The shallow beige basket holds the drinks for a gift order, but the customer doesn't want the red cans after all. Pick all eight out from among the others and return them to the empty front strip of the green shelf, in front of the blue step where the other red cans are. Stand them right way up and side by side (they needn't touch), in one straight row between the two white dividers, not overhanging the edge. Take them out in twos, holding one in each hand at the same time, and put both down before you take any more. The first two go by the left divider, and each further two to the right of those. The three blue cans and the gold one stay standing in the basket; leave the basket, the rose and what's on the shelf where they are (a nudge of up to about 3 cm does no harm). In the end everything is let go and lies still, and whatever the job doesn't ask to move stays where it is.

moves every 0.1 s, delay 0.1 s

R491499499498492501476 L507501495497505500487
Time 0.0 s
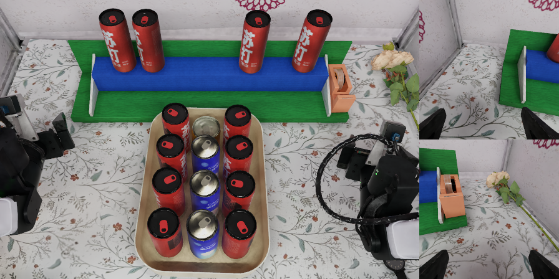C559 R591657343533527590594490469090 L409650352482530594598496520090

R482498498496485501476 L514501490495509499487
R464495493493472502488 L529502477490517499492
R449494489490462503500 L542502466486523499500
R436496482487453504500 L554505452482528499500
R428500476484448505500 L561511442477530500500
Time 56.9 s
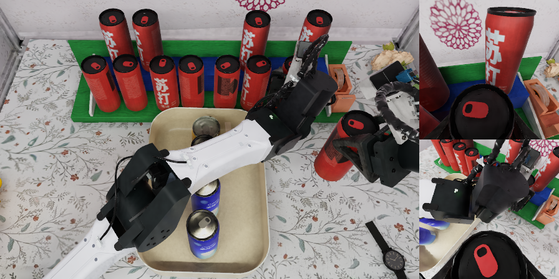C559 R554610318454563562580499559055 L548641380518527595598499481055

R501502500 L498500502
R501502500 L498500501
R501502500
hold
hold
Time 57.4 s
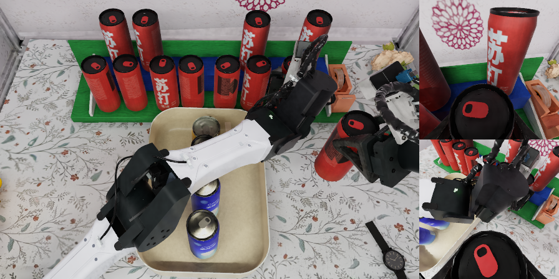C559 R554610318455564562581499559055 L547641380518527595598499482055

hold
hold
hold
L500500501500500501514
L500500501500500501512
L500500500500500500511
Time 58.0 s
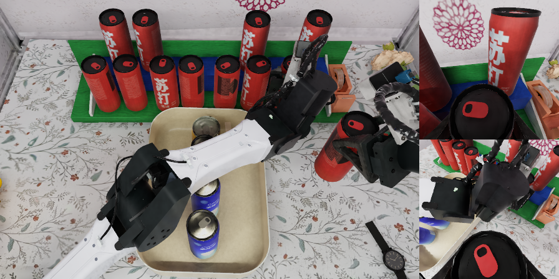C559 R554610318455564562581499559055 L547641380516526595599499483061

L504502497
L506503495
L505503495
R504501501500498499490 L505494496501502499500
R508503502500497499490 L505484496504502499500
R511504507501494500490 L504468497508502499500
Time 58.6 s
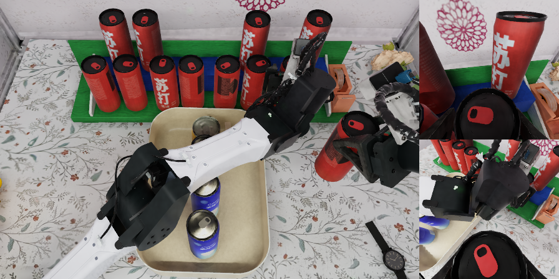C559 R555610318455564563581499559055 L546640381515526595599500484066

R511506510501491500490 L502452497512501498500
R507508519501489500490 L495443493512502497500
R504507527502489500490 L488435488512503495500
R502504539504490501490 L479429481511504493500
R503499549506491501490 L473423478510506490500
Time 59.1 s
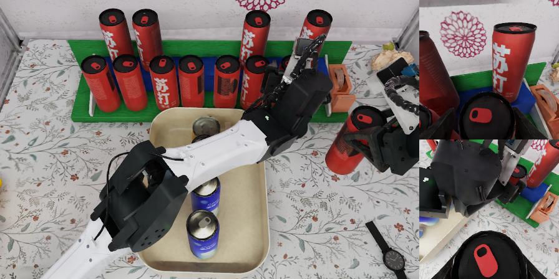C559 R562616326454566559578499562055 L544636380516521596598505482066

R502495558508492501490 L465428475507507490500
R500494563508492501490 L459437473505508491500
R497497565507493502490 L452452471501508493500
R496500566506493502490 L451465468498510495500
R495504565505492502490 L451475463496511497500
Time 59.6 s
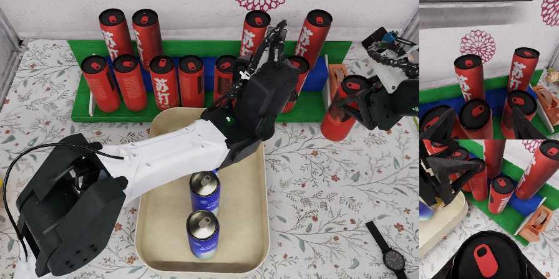C559 R565622349452567557575498566055 L527622370521519596598503478066

R494507564504492502490 L451479461494512497500
R493510560503491503490 L450483459493512498500
R491512556502491503490 L450487458491512499500
R490514541502491503490 L450493458490512500500
R489515528502492503490 L451498458489512501500
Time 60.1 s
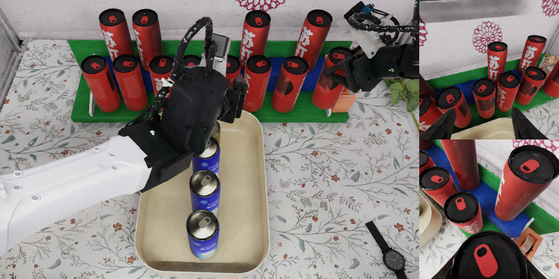C559 R566631375450567555572497569055 L503618356529529591595503469066

R489515512503493503490 L454502459489512502500
R490513506504493503490 L457505459489512503500
R493517503503495502490 L464506462490512503500
R495522501501496502490 L468506465491511503500
R495521498498497502490 L475501475495508501500
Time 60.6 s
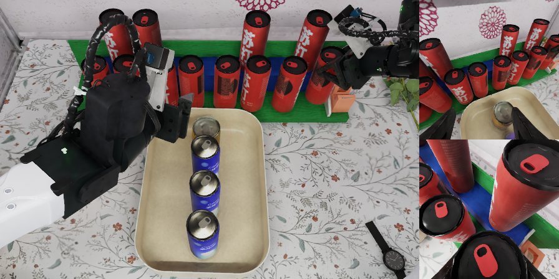C559 R565637380447564555569495572055 L483617344534539585592501462066

R495518496496497503490 L479495482498504500500
R495511496497497503490 L489495488500503499500
R495507497497497503490 L496497490500504499500
R495506497498497503490 L500499491500504499500
R495506497498497503490 L500500492500504499500
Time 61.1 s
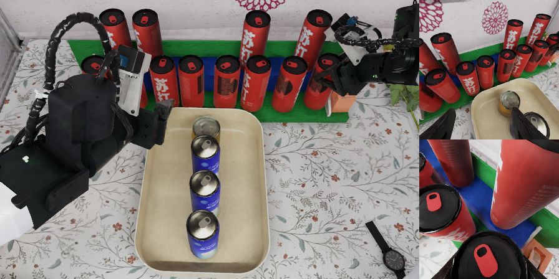C559 R565640380447565554569496572055 L476616341535542584592501461066

R495506497498497503490 L501498492500503499500
R494506497497497503490 L501497492500503498500
R494506496497497502490 L501496494501503498500
R496504497498498502490 L501497496
R497501497
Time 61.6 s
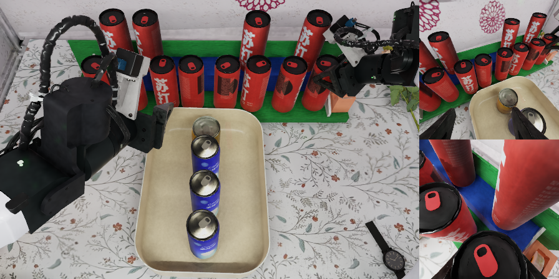C559 R564642380445565553568497573055 L476616339538542583591501458066

R498501497
R499501497
R499501498
L500498501
L500498501
